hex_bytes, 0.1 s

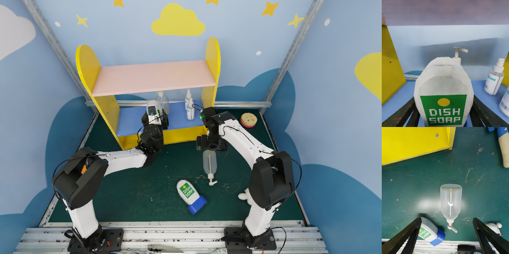R 103 660 398, -4 99 13, 100 4 -1, 92. L -163 545 534, -18 -8 98, 98 0 18, 71. Camera 800, 1 78 63, 100 -2 0

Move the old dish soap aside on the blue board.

7FC8027FD8008008000007FD7FE805800800800ADE
